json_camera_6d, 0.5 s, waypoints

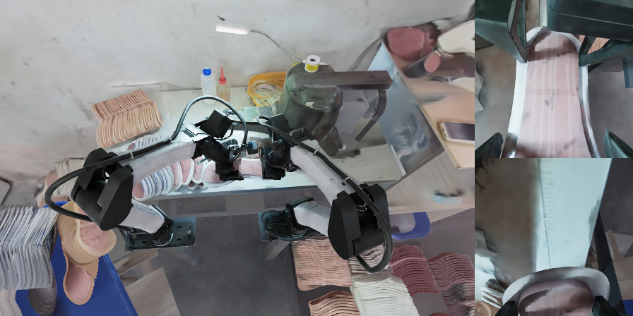R 91 37 832, -27 34 90, 4 94 -34, 59. L 8 28 807, 58 38 72, 5 87 -50, 82. Camera 838, 0 -49 -87
{"right": {"position": [0.091, 0.037, 0.832], "rotation": [0.962, 0.056, 0.269, 0.040, 0.940, -0.338], "gripper": 0.059}, "left": {"position": [0.008, 0.028, 0.807], "rotation": [0.815, -0.322, -0.481, 0.049, 0.866, -0.497], "gripper": 0.082}}

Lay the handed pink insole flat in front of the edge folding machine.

{"right": {"position": [0.121, 0.049, 0.854], "rotation": [0.965, 0.149, 0.214, -0.081, 0.951, -0.298], "gripper": 0.046}, "left": {"position": [-0.037, -0.005, 0.785], "rotation": [0.765, -0.458, -0.453, 0.204, 0.839, -0.504], "gripper": 0.082}}
